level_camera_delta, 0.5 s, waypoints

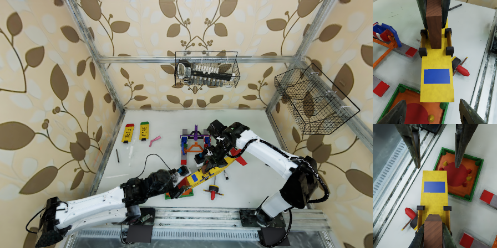R 75 671 293, -50 82 -29, -44 5 90, 16. L -18 710 250, 74 56 37, 45 0 -89, 61. Camera 871, -2 77 64, 100 2 0

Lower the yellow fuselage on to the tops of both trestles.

R491483497502498509484 L506489501504501493501
